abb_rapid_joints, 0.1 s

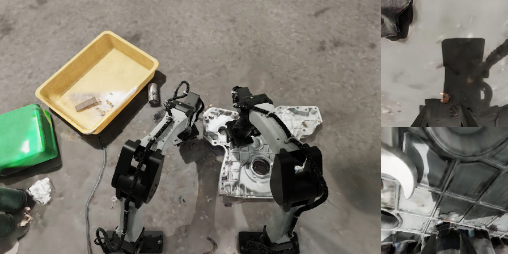R joints 12 117 90 -71 -14 81, 336 -114 62, -19 21 -96, -93 -36 10, 26. L joints -24 122 91 -60 1 -50, 363 64 27, -2 0 -100, 43 -90 0, 32. Camera 63 36 885, 38 0 -92, 1 -100 0
T_ROB_R: MoveAbsJ [12.1,117.4,90.2,-71.0,-14.2,80.7], vmax, fine, tool0;
T_ROB_R: g_MoveTo 25.7;
T_ROB_L: MoveAbsJ [-24.3,122.2,91.2,-59.5,0.6,-49.9], vmax, fine, tool0;
T_ROB_L: g_MoveTo 32.3;

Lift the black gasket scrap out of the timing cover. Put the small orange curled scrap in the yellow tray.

T_ROB_R: MoveAbsJ [13.0,117.9,89.2,-68.7,-13.5,79.8], vmax, fine, tool0;
T_ROB_R: g_MoveTo 25.6;
T_ROB_L: MoveAbsJ [-24.5,122.9,91.0,-58.6,-0.1,-50.0], vmax, fine, tool0;
